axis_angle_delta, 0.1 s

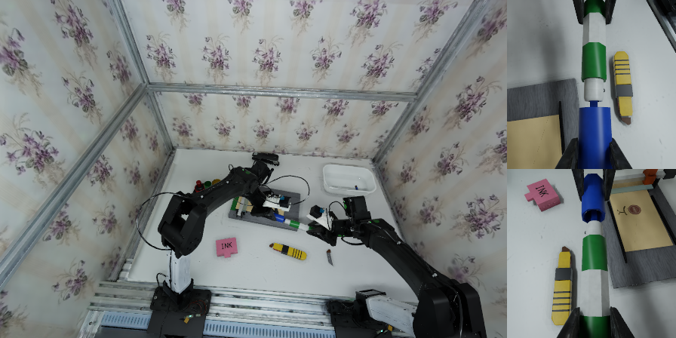R 243 -139 135, 23 72 -66, 95 -30 0, 24. L 284 -2 141, -17 -62 -77, -96 28 -1, 26. Camera -127 58 889, 65 4 -76, 7 -100 1

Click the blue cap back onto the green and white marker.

right position: 0.0 0.0 0.0; rotation: 0.24 -0.78 -0.58 0.1; gripper: 1.3
left position: 0.1 -0.1 -0.7; rotation: 0.01 0.96 -0.27 0.8; gripper: 2.0
